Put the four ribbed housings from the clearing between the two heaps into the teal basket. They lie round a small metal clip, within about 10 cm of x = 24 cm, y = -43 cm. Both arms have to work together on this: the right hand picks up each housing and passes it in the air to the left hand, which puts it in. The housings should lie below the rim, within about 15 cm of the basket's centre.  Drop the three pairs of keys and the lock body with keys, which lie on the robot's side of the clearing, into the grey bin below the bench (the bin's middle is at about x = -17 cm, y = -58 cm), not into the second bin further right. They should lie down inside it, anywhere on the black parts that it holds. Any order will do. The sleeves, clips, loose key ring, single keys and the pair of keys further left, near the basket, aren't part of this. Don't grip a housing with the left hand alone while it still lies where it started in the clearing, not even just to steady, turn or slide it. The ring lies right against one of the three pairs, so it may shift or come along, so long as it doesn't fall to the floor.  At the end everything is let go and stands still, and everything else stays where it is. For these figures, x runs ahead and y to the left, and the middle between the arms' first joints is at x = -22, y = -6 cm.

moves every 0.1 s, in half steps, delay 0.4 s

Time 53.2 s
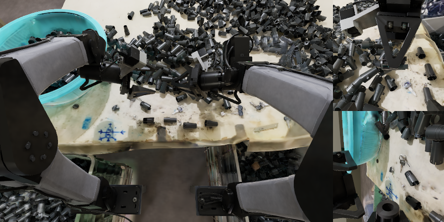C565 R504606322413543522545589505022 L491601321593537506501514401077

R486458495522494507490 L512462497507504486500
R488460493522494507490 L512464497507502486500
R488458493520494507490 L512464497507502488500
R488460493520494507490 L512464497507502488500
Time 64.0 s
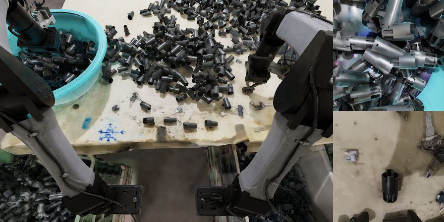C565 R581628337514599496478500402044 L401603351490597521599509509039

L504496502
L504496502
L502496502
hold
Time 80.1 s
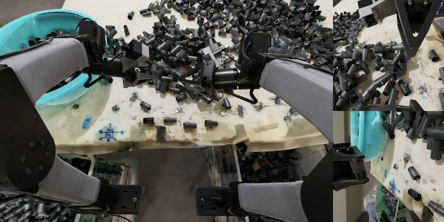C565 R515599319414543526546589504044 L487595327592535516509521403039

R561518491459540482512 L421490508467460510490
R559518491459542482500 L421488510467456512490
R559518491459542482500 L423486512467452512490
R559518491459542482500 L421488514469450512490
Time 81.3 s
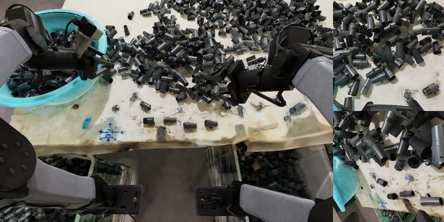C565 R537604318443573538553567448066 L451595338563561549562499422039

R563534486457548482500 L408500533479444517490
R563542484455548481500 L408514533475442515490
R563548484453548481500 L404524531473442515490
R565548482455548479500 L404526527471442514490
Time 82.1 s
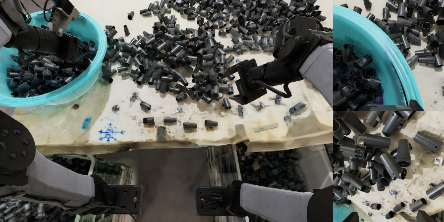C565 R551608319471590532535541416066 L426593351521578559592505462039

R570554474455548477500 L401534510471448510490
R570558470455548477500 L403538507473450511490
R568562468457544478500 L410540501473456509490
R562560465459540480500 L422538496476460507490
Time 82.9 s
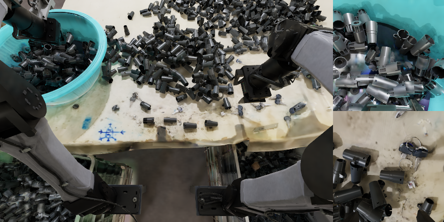C565 R563619319491599514508514401066 L401597363489587549599514499039

R532536470478514491500 L465528488488486501490
R532538472478514491500 L467530486488488499490
R530540472480512491500 L471530486488488499490
R528540474480512491500 L473526486488488499490
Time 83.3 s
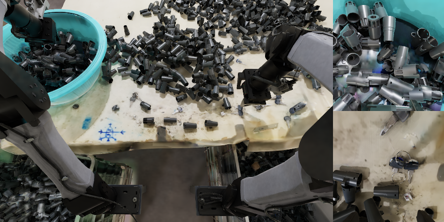C565 R567623318495599509500509400066 L396598364484588545599516505039

R528540474480510491500 L473526486488488499490
R526542469480510491500 L475526487488490499490
R524540469480510493500 L479526483488490499490
R522534469480510493500 L483526479488490499490
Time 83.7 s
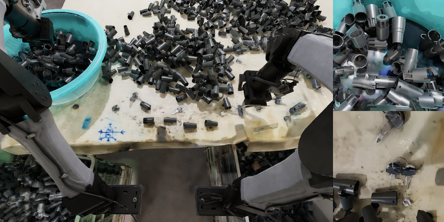C565 R568624318496600508499508400066 L393600365483588544598516507039

R520534467480508493500 L487524479488492499490
R518532467480508493500 L489522481490492499490
R518532467480508493500 L489522481490492499490
R518532467480508493500 L489522483490492499490
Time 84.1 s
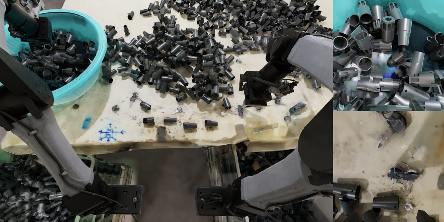C565 R569625318497600508498508400066 L391600365482588543598516508039

R514528469482508495500 L491522483492492500490
R509518476488506495500 L493518488492494498490
R503506484492502498500 L496512492
R501500490 L500508496
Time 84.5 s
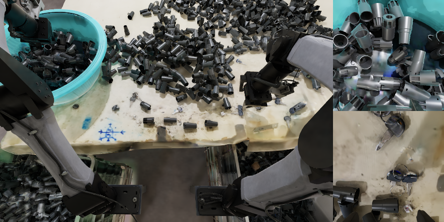C565 R571628317498600504496504400066 L390601364481589541598517509039

R498500494
R496500494 L502490502
R496500496 L500488504
R496498498 L500490504
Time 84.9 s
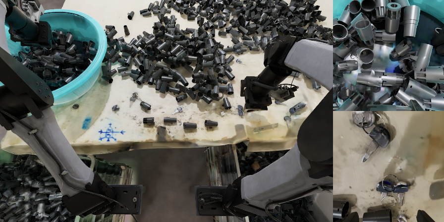C565 R572630315501600501494501400066 L390604363481591537598516511039

L500492504
hold
hold
R500498504
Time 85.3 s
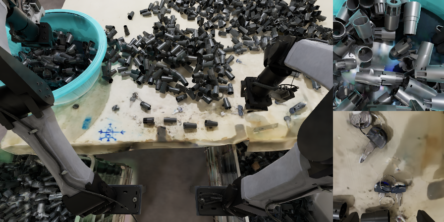C565 R572630314500600499494499400066 L389603363481591538598516511039

R500498504
R500498504
R502516504 L502520500
R502530502 L502534500
R504540502 L502544500
R504534504 L500512508508502504490
R506530508506500498500 L495486518516502507490
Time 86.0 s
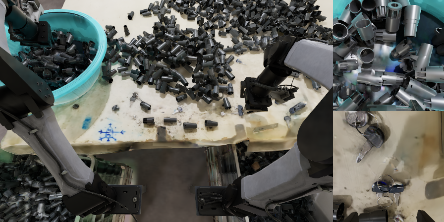C565 R572630314500600498494498400066 L390605362482591536598516511039

R507528510508500498500 L493474520518502509490
R508528508508500498500 L495472518518500509490
R508530508506498498500 L495470514516500509490
R508526508506498498500 L497470514516502507490
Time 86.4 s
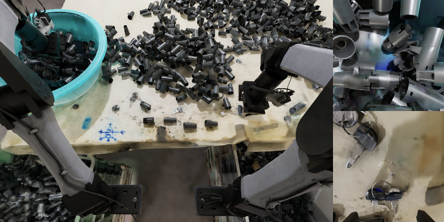C565 R572634313500600496494496400066 L390615361484594531599513510039

R506526508506498498500 L497474512514502507490
R506526506506498500500 L499480510514500507490
R506520506506498500500 L500480508512500507490
R506514508506498500500 L500478508510500505490
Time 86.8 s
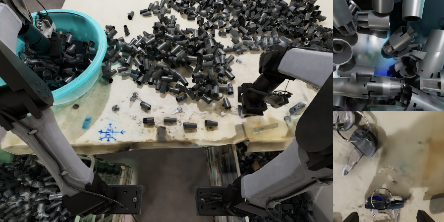C565 R572637313500600497494497400066 L390617362483593533598514510039

R504510508506498498500 L500480506508500504490
R502508506506496500500 L502478506508500504490
R502508506506496500500 L502478506508500504490
R500508504 L502478506508500504490
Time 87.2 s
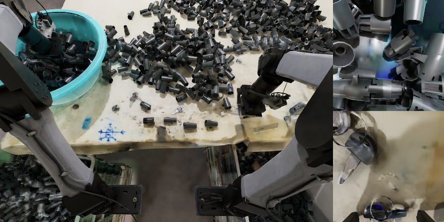C565 R573640313500600497493497400066 L390617362482592535598515511039

R500506504 L500480504508500502490
R500502506 L500480504506500502490
R500502506504498500460 L500480504506500502521
R500502506504500500460 L500482506504500502521
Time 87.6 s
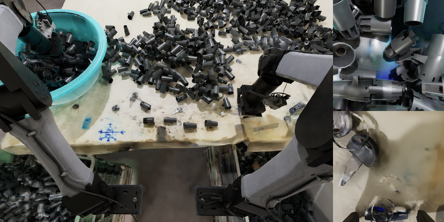C565 R573640313500600498494498400066 L390617362482592536598515511039

R498500498500500500460 L500488504504500502520
R498500498500500500460 L500496502
R498500498498500500460
R498500498498500500460
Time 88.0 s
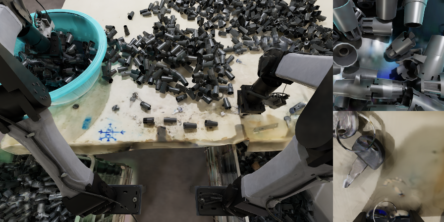C565 R573641314500600500495500400047 L389615362481591538598516511058

hold
L500504498
hold
hold
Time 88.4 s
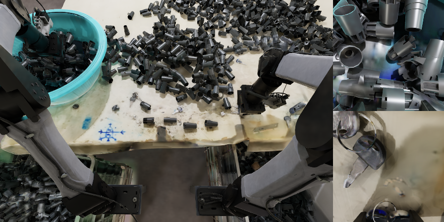C565 R573641314500600500495500400047 L389614363480590539598516511059

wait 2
R500472496 L500486500
R502444494 L500470498
R511420485 L502456496
R521396479 L502446494502500500500
R540394470506500498490 L507448488
R551404455 L511450483
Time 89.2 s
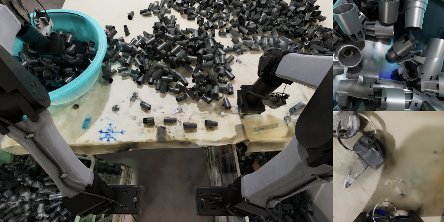C565 R573640313499600498495498400047 L389613363480590539598517512059

R555430441502494500490 L515448481498502498500
R556446437502488500490 L517446477
R554460433502482500490 L520448473500502498500
R550472429500478500490 L519450475
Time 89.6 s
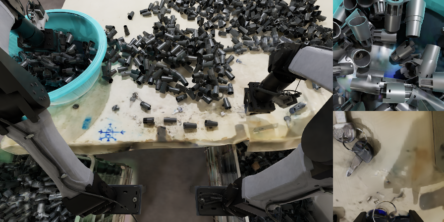C565 R577630309500600499493499400047 L389607363479589541598517512059

R548482427500476500490 L522454473500502498500
R550488431502474500490 L526464469498502496500
R550492433502474498490 L528472468
R554494437504472496490 L530478466496502494500
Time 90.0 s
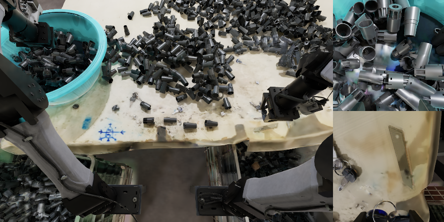C565 R588626299499600499495499400047 L390599361478587543598518512059

R555500443506472496490 L534482466496502494500
R561504445508472492490 L536484464496502494500
R563508449510472493490 L536482468
R563514451509470490490 L538480472
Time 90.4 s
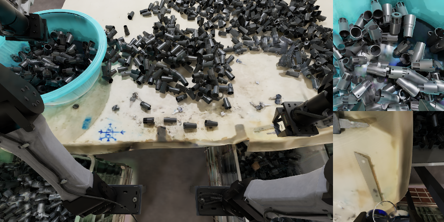C565 R595628286496600496503496400047 L392591358477586546597520513059

R563520455509470490490 L538484470498502496500
R561530455509472490490 L540488468
R557542455506474492490 L540490466
R555552457504476494490 L536486470500502496500
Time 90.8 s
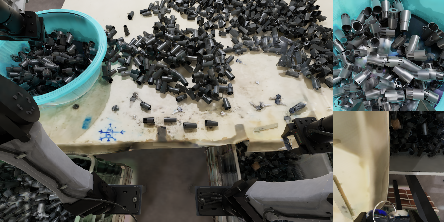C565 R603631275495600497512498401047 L395586353476585547597519514059

R548560465504476494490 L536490468
R544566470504478492490 L536492468
R535544484505484490522 L527494484
R530520498505488488522 L518502493
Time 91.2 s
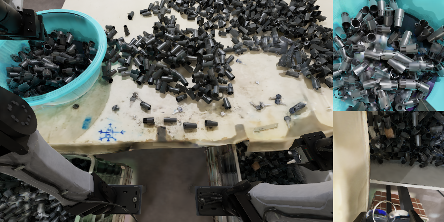C565 R609638266495600498521499402047 L400582348477585548597519513059

R530500506505492488520 L512510501
R526496507505496490500 L508514500
R520496505504498492500 L508514500
R518496503502498494500 L510514501
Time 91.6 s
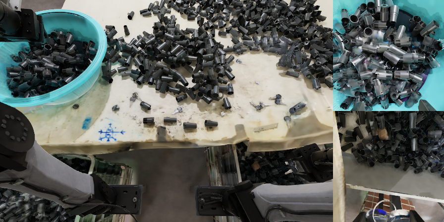C565 R611646262495600498528500404066 L403579344477584549597519514059

R514496503 L508514500
R509470511502496496500 L508514500
R507444518502494498500 L504512498
R502424536502492498500 L502514498
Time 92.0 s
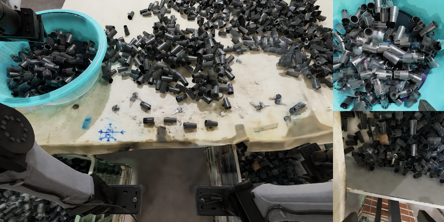C565 R613647262497600500530500404067 L403579344477584549597519514059

R497410550502490498500 L502512498
R482416565500486498475 L500510500
R470428568498486502475 L500510502
R464440570498488504486 L500508502
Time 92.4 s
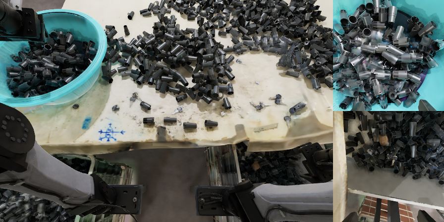C565 R615643263498600500531500405067 L404579344478584549597518513059

R466444570498492504500 L500506504
R468450572498492502500
R466458574498492504500
R464470574498492504500
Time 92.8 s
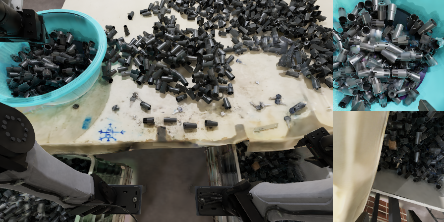C565 R613634275500600501542501409043 L404580344478585547598518513059

R462480574496492506500 L500496502
R460488574496492508500 L500496502
R460490574496492506500 L500496502
R460492574496492506500 L500496502
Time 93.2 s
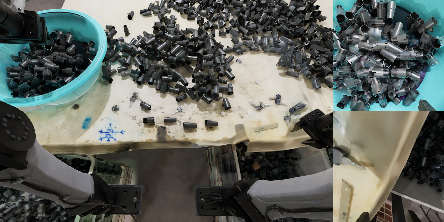C565 R610628289502600502551501414043 L404581344478586547598518513059

R460494574496494506500 L500496502
R469496550496498504500 L500496502
R468498542496500504500
R468500538494502504500 L500496502
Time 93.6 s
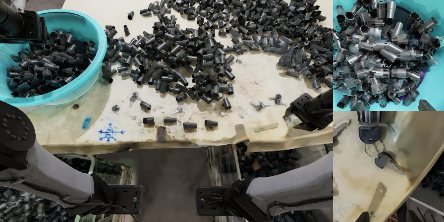C565 R606627300501600502557501418043 L404581344478586547598518513059

R469500544496500504500
R474498535 L500496500
R475498525496502504500
R477498521496504504500
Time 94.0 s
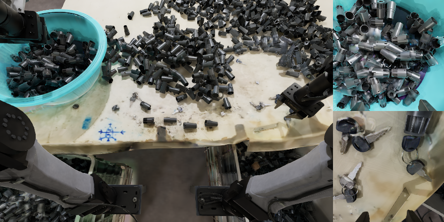C565 R602628308501600502560501420043 L404581344478586547598518513059

R475500523496504504500
R475500521496504504500
R477500519496504504500
R477498519496504504500
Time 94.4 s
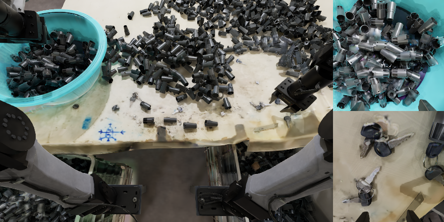C565 R600629314501600502562501422043 L404581344478586547598518513059

R477500519496504504500
R477500517496504504500
R479498511496504504500
R484496507496504504500
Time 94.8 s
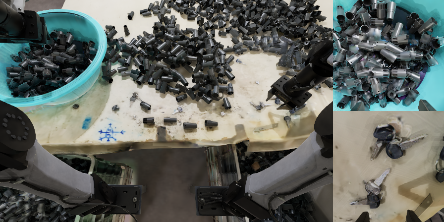C565 R598629316501600502562501422043 L404581344478586547598518513059

R486494505
R486494505
R486496503496504504500
R486496503496504504500
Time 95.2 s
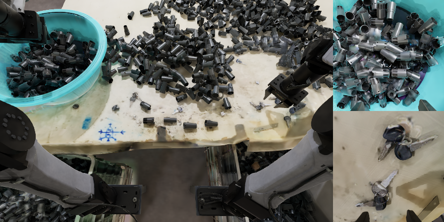C565 R597630317500600501562501422043 L404581344478586547598518513059

R488498501
R490498499
R496498498
hold
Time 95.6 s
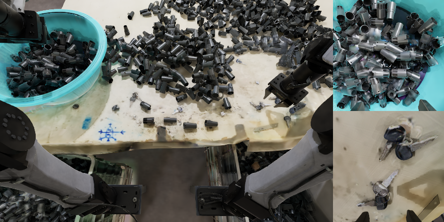C565 R597630318500600501562501421043 L404581344478586547598518513059

hold
hold
hold
R498520502
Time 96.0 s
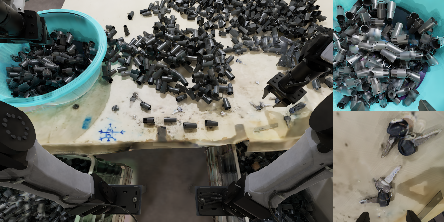C565 R596629318499600499561500421043 L404581344478586547598518513059

R496534502
R494544504500502498500
R494540504
R496538504
R498532506
R498534504
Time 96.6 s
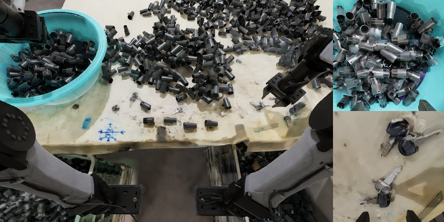C565 R595631318499600498560500420043 L404581344478586547598518513059

R498534504
R496534504
R498532502502502498500
R496532502
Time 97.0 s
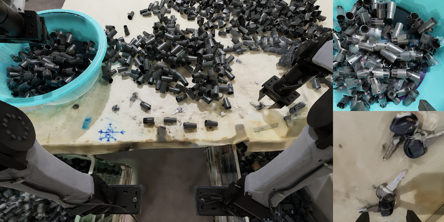C565 R594635318499600498560499420043 L404581344478586547598518513059

R498526502
R498520502
R498516500
R498514500
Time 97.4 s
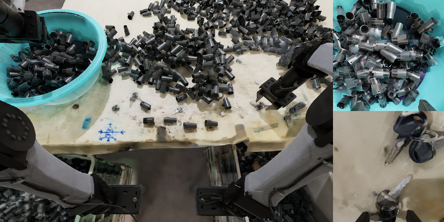C565 R594638318499600498559499420043 L404581344478586547598518513059

R498514498
R498514498
R500510498
R502506502
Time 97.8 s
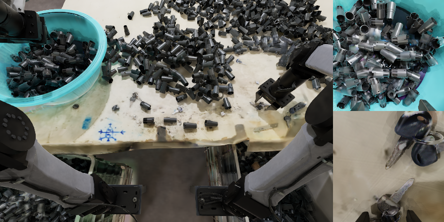C565 R594639319499600498559500419043 L404581344478586547598518513059

R502502504502500498460
R502500502502500498460
R500502500502500500479
R500502498500500500479
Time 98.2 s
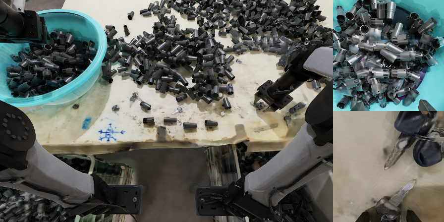C565 R594641318499600499559500419032 L404581344478586547598518513059

R498502498500500500479
hold
hold
hold
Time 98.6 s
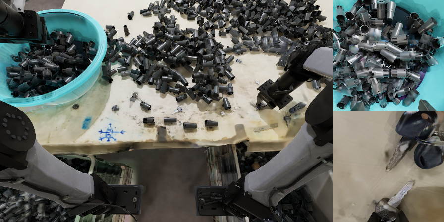C565 R594641318499600499559500419022 L404581344478586547598518513059

hold
hold
R498502496
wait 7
R498474496
R500446494
R507422486
R511398477
R526388461
R535392448
R544414428502496498490
R545434418500492500490
R539454412498486502490
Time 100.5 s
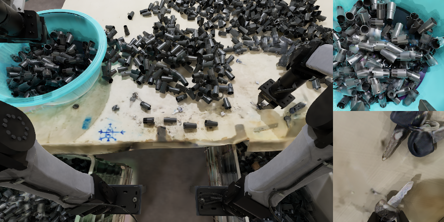C565 R593635317499600498559499419022 L404581344478586547598518513059

R535468408498484502490
R535476408498482502490
R535478414500480500490
R539482420502480498490
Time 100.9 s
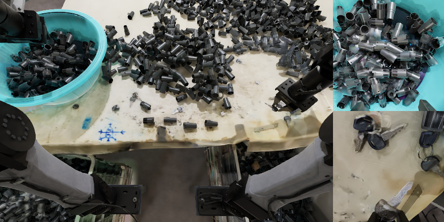C565 R601627307500600500558500419022 L404581344478586547598518513059

R540486424504478496490
R544494428506478494490
R546498430506478494490
R548502435506478492490
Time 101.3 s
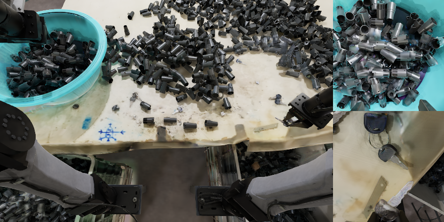C565 R606628291496600497562500422022 L404581344478586547598518513059

R550504437507478490490
R548510439507478490490
R548514439507478490490
R545522442507480490490
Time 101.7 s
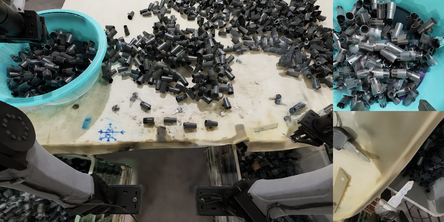C565 R611632280495600497566501425022 L404581344478586547598518513059

R543532444504480492490
R537546452504482492490
R532558458502482494490
R524542471502486496522
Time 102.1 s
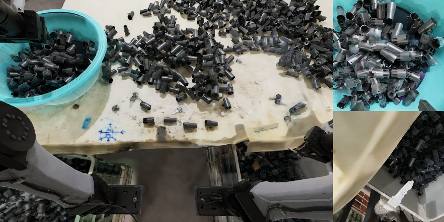C565 R616638269496600499571502429022 L404581344478586547598518513059

R523518485502488494522
R522498495502492492519
R518494497502494496500
R512494495
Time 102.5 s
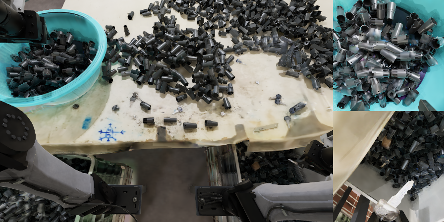C565 R618647263496600499574502433033 L404581344478586547598518513059

R510492493
R510468505500496498500
R509442517
R508426537500494500500
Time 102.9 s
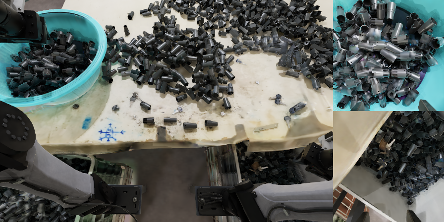C565 R619647263498600500576501434042 L404581344478586547598518513059

R505414550500494500500
R496418566500492500500
R490424570500494500500
R486434571498496502500
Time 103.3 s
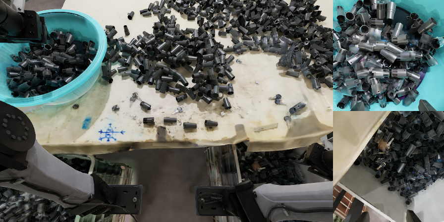C565 R622644264498600500576501435042 L404581344478586547598518513059

R488440573498498502500
R488452577498498504500
R484466575496498506500
R480480573493498510500
